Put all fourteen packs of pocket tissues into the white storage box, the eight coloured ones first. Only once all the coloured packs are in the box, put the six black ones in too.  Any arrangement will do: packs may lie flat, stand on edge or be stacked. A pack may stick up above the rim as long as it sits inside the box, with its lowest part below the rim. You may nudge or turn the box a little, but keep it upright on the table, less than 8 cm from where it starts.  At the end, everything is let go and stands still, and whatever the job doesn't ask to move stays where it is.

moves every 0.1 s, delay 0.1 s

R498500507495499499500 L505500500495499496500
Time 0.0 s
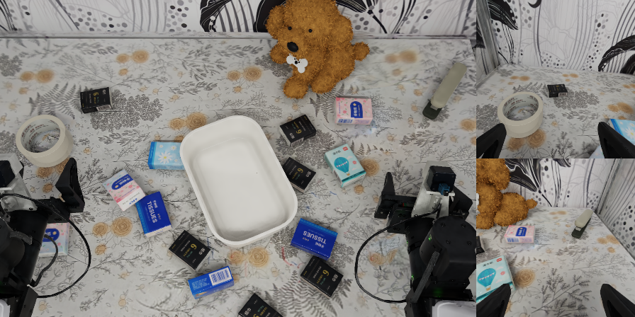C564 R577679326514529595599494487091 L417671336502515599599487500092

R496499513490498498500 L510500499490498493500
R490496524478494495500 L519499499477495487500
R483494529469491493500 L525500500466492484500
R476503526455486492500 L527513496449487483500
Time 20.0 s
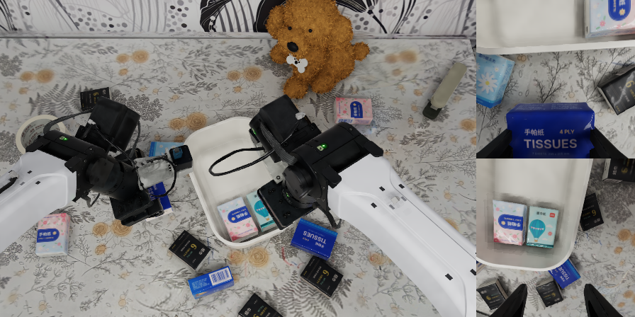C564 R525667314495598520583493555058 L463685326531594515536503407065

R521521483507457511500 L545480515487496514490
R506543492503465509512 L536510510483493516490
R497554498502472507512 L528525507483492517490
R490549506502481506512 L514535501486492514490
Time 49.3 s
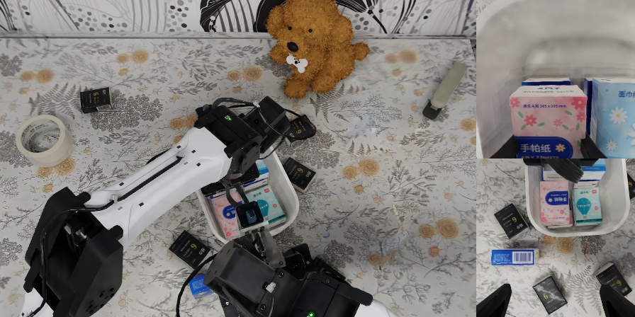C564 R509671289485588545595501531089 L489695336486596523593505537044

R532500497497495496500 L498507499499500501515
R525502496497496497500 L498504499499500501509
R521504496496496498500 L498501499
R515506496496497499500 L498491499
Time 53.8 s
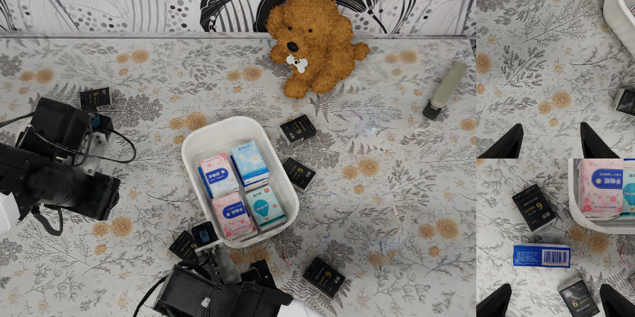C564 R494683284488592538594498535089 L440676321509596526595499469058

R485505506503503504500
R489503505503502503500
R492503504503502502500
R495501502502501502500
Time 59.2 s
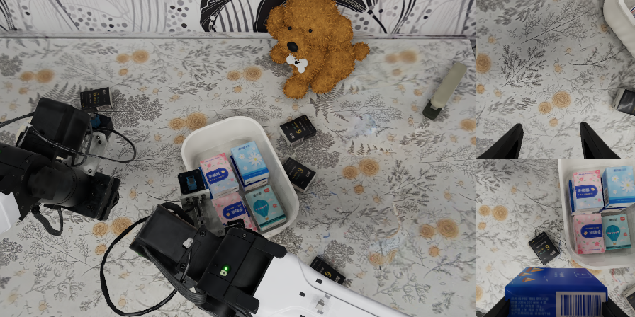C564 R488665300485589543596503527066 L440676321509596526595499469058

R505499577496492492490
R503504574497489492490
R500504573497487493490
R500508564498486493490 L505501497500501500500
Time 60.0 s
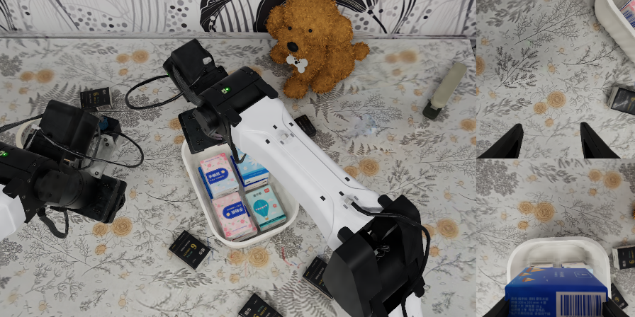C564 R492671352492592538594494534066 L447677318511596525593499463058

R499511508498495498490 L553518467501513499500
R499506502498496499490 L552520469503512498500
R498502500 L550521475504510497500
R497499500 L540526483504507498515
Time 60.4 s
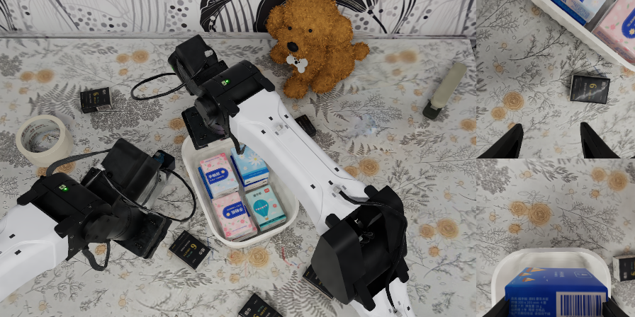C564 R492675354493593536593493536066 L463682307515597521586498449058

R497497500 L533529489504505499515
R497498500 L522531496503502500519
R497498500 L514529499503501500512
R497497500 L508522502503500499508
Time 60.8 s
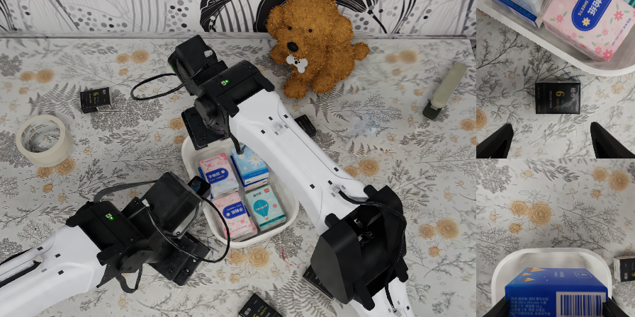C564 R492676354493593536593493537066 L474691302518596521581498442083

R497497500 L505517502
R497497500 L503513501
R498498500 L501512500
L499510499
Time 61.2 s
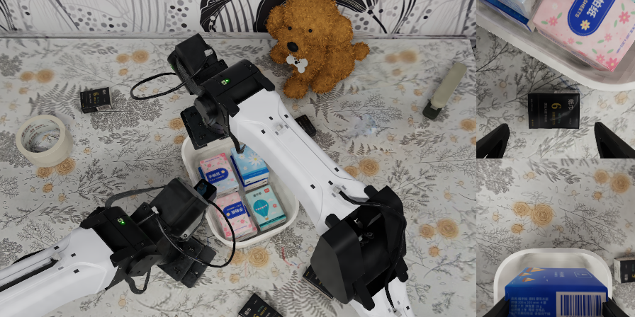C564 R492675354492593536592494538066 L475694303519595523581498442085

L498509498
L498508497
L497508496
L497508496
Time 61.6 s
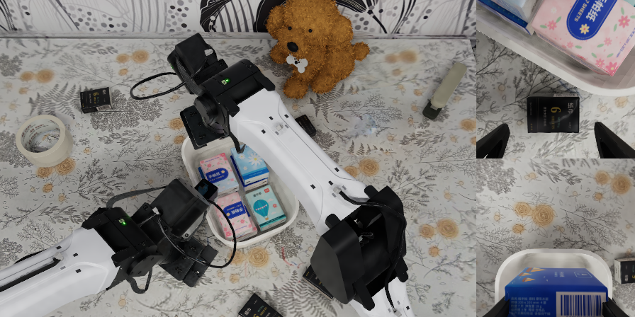C564 R491675354491593536592494538066 L476695304520595524581498442085

L497508496
L497506497
L499503499
hold
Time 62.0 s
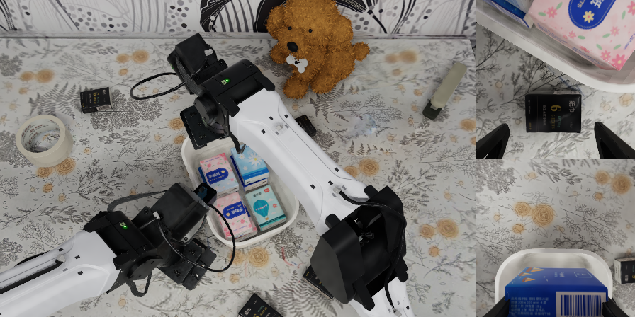C564 R491675354491593536592494538066 L475696303518595523581498442085

hold
hold
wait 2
R500517501
R499533501
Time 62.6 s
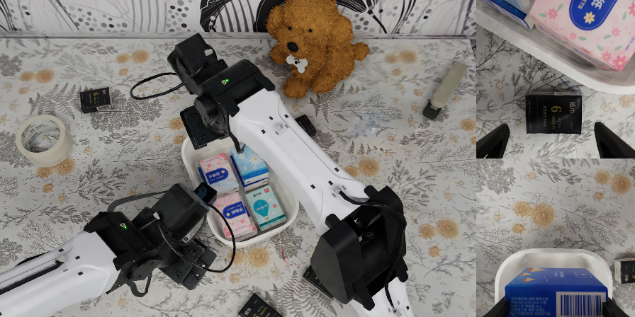C564 R491675354491593536592494538066 L475696303519595524582499442085

R499543502
R497535505504500502490
R492517510507500505490 L501509500500501500500
R492508511507500505490 L503517502500502500500
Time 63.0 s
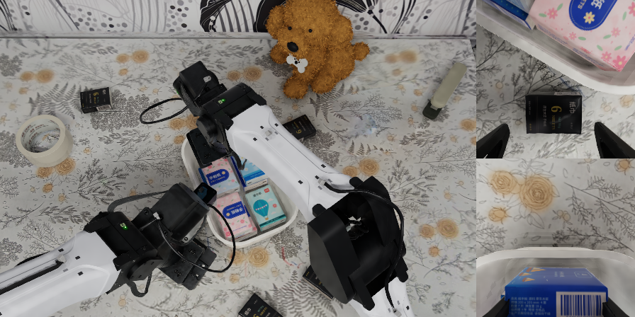C564 R493694352495595530592492539066 L475697303519595524581499442085

R493496510507500505490 L504522503
R495495508506500504490 L506520505
R498495504504500502490 L506514505502502498500
R499493503503500502490 L507511505502502498500
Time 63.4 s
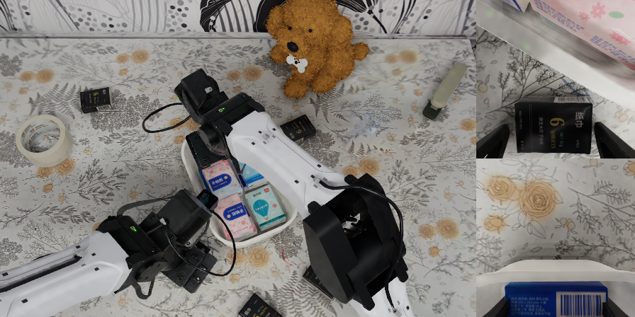C564 R492695354493594534592493539066 L475704303517596522581499442085

R500493501502500501508 L505508504502502498489
R500493501 L503508502501502500489
R500493500502500501515 L500508499500502500461
R500493501502500501515 L499508497499502501467
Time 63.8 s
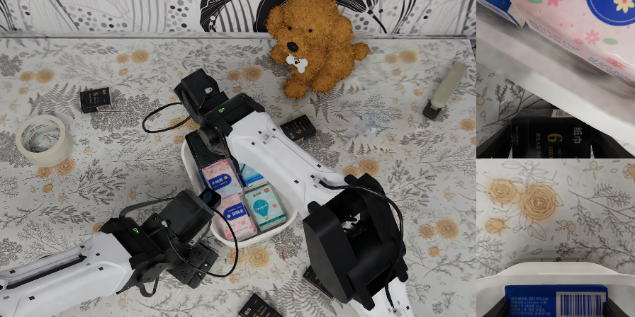C564 R491695354492594534592493538068 L477704305520595525581499442067

R500493501502500501509 L497508496498502502483
R499489502 L496508495497502502486
R499489502 L496508495497502502486
R499489502 L496508495497501502486
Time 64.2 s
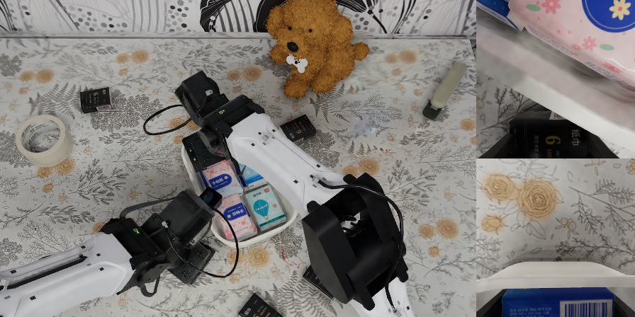C564 R492696354492594534592493539080 L477704305520594526581499441057

R500487502 L496503496498501502490
R500488502 L496498496498501502490
R500484501 L496491495497501502490
R500478500 L496484495497501502490
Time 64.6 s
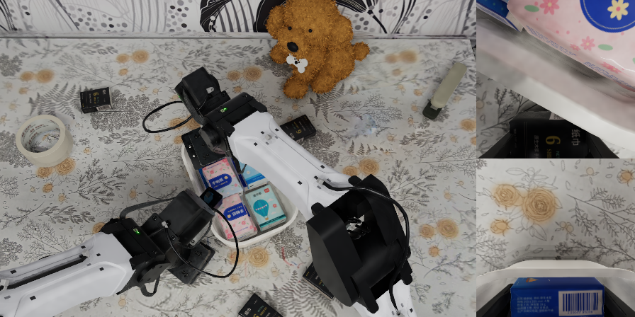C564 R491693354491593536592494538080 L477704305520594526581499441057

R501462500501500500500 L497465496
R504451499502500501500 L498446498
R521448500502499502500 L504427502
R536448502502498503500 L508416506502502497490
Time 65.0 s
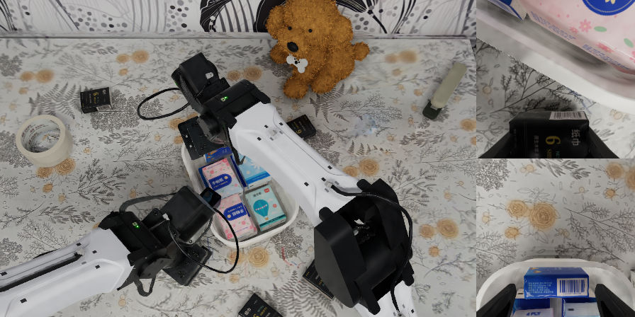C564 R491680355489591539592495539080 L476696304516596522580500440057

R560462507499496501500 L517424510501508498490
R577480511495494498500 L523435512499513500490
R580511512489493496500 L537455518498521501490
R574533510484492494500 L547472523497527502490
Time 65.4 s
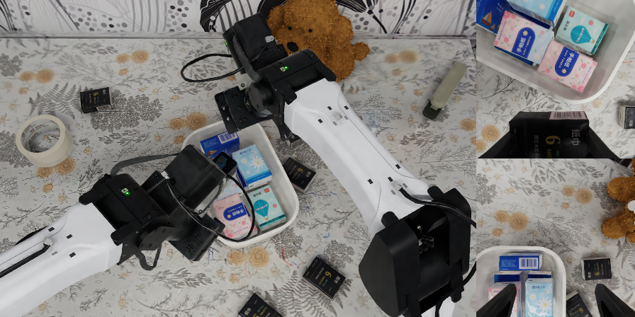C564 R511666360487589543592495538080 L484676310521595525576500435057

R553553504482491495500 L550490525497529502490
R535566502481492496500 L552498524498530501490
R513571500483493497505 L545505519499526499490
R503569498484494498505 L540509515500523498490
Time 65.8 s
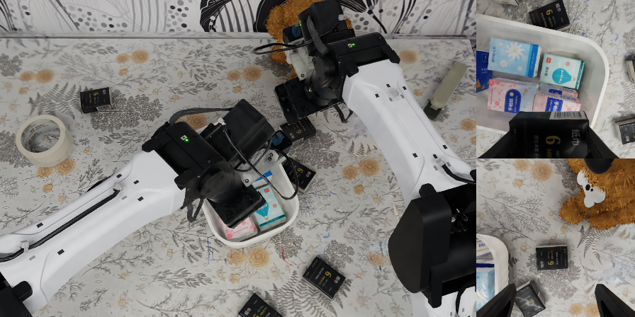C564 R532675364491594533592495540081 L501677320523596516557500418057

R498551498488496500500 L527511508500516498490
R497537499492498501500 L521509506501511497490
R496528500494498501500 L514502504501507496490
R496525501495499501500 L513496505503504495490
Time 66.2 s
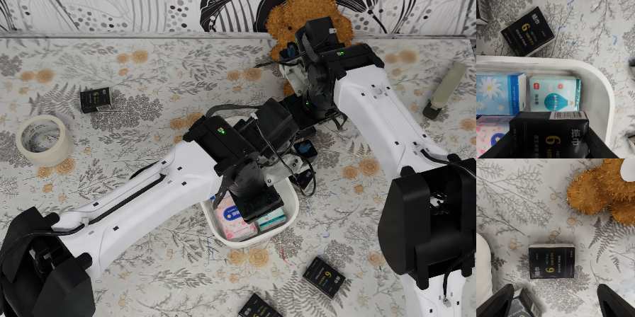C564 R533686364491597524590497543084 L508686322523597510544499410057

R496524500495499501500 L512493505503503494490
R496524500495499501500 L510493504503502495490
R496521499495499501500 L508494502502501496490
R496521499495499501500 L507494501501501496490
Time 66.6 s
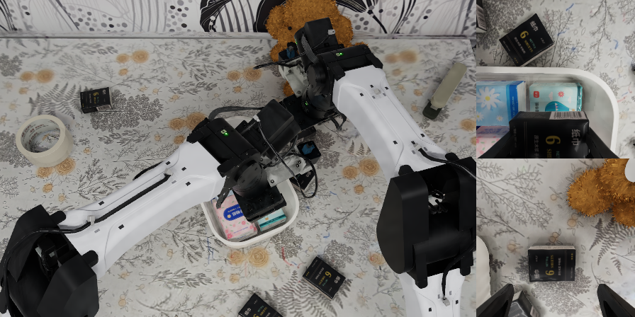C564 R533687364491597524590497544084 L509687323524596512542500409057

R497521499495499501500 L506493501501501496490
R497521499495499501500 L506492501501501497490
R498519498495499500500 L505492501500501497490
R499511498497500500500 L505491501500501497490
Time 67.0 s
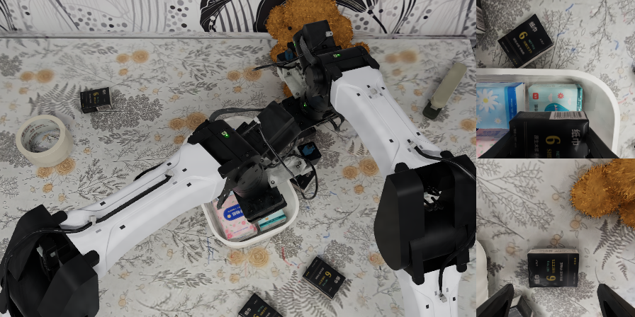C564 R532691364491597521590499544084 L510688323525596512542500409057

R499502498 L505491501500501497490
R500497498 L504491502501501497490
R500497499 L503492502
R501497499 L502494501
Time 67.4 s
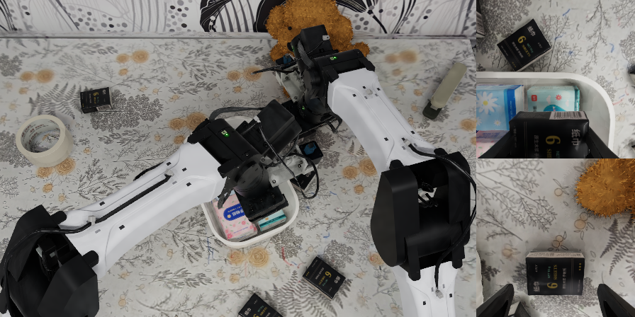C564 R532693364490598520590500544084 L511687323527596511541499409057

R500497499 L501495502
R500497499 L501495502
R500497499 L500496501
R501497500 L500497500
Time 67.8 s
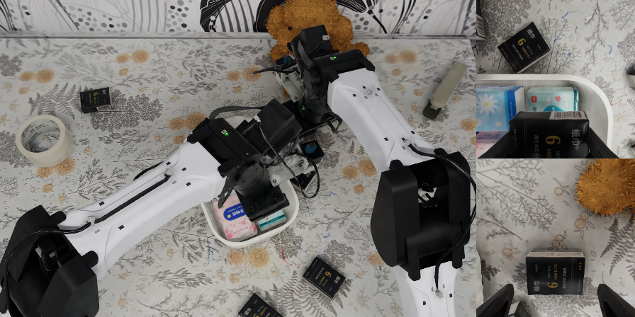C564 R532693364490598519590500544084 L511686323527596511540499409057

R501497500 L500497500
R501497500 L500498500
R500497500 L500498500
R500497500 L500498500
R500497500 L500498500
R501497500 L500498500
R500497500 L500498501
R500497500 L499498501
R500497500 L500498500
R501497500
R500506502 L502515501504503500490
R499515503500499500500 L504532503509506500490
R498521504 L503536502508505501490
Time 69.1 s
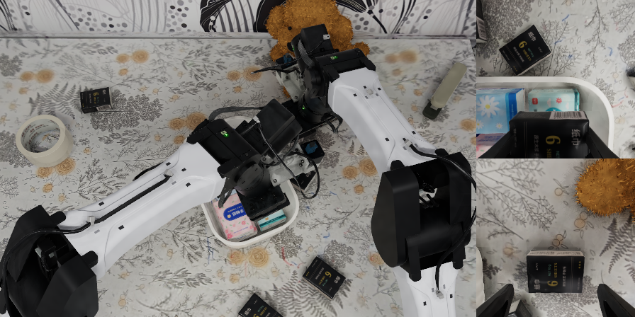C564 R532693364490598520590500544084 L511688323528595512540500408057

R498526504 L504530503506504501490
R498528503 L506515507505502499490
R499531502 L504512507504501499490
R499528502 L500514503
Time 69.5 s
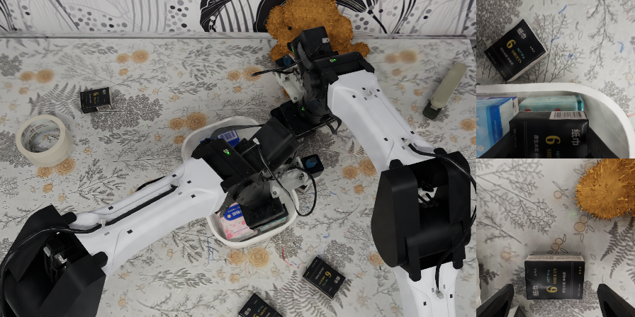C564 R532694365490597521590500544084 L513694324530594516536505407057

R499525502 L497513500
R499524501 L497512500
R499524499497499500500 L496512499499500503490
R500524499497499500500 L496511499499500503490
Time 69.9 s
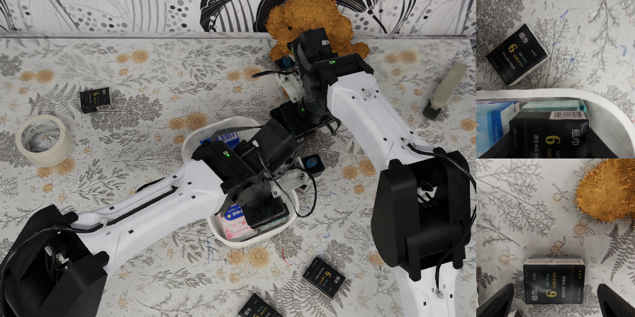C564 R531695366490597522590499544084 L513695324531593518536506407057

R500523498497499499495 L496511499499500503508
R499518498497499500495 L497511498499500503500
R499509499 L497510498
L499508499
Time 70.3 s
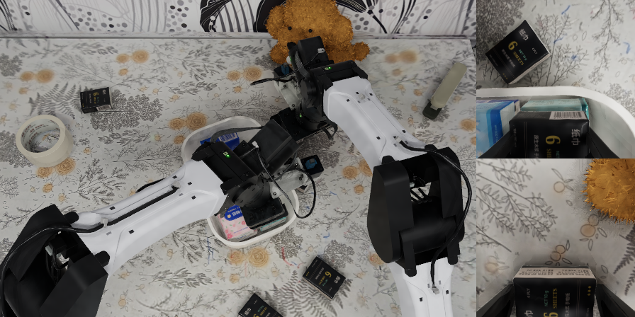C564 R531701365490598520590500544080 L512695324530594518536507407057

L499507499
L500505499
R500500499500500500494 L501502499499500500515
R500500499500500500494 L501500499500500500515
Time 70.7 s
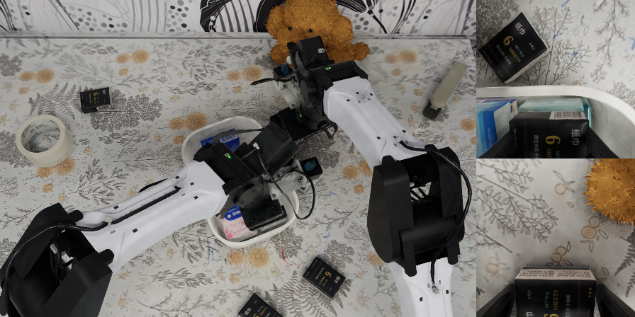C564 R531701365489597520589501545078 L512697324529594517536506407062

L501500499500500500509
hold
hold
hold
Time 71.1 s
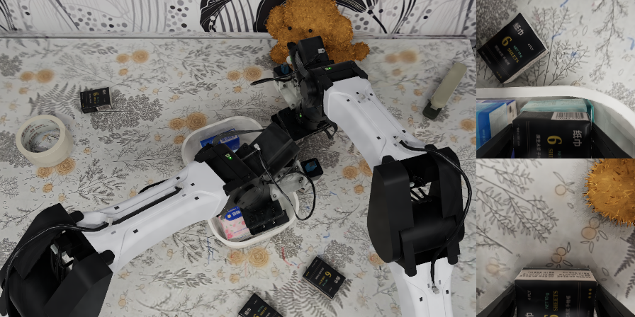C564 R531701365489597520589501545075 L512697324529594517535506407071

R501500499499500499467 L500497501
R501500499499500499467 L500494500
R501498499499500499483 L500484500
R501496499499500499487 L499474500
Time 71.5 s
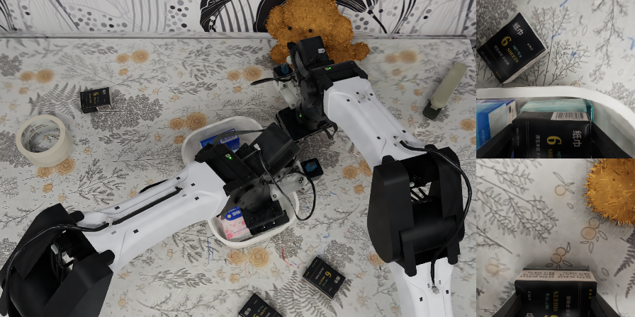C564 R531701365489597520589501545056 L512697324528594517535506407071

R501490499500500500487 L500455499501501498500
R502485498500500500487 L499439496503502497500
R503475495503500501490 L496427478505513498500
R504464492507501502490 L492416460508524500500
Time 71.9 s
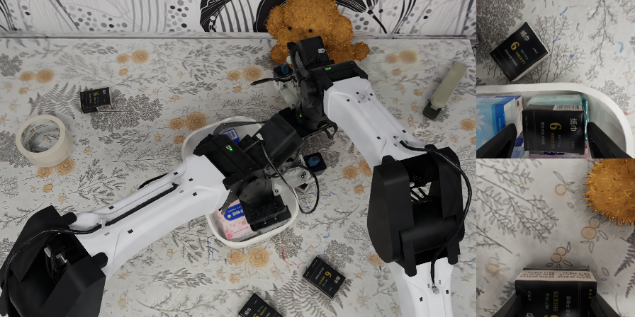C564 R531701365489597520589501545056 L512689323527595516533507406071

R507451481511501503490 L491418440507537503500
R508438479517501505490 L489429428506546506500
R504428478521502507490 L486457421502552510500
R500425478523503507490 L483480418498555512500
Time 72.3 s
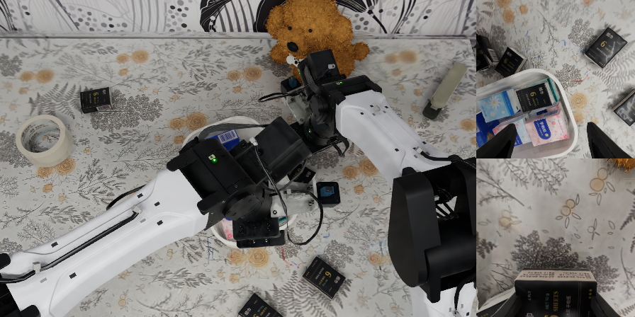C564 R535693352489597522589500545056 L511668304529595512493515401071

R491431477520506507490 L483510424495551512500
R484439473515508506490 L483532429494547512500
R471451475510509505490 L487548446494535509500
R466459476506510503490 L495552462495525505500
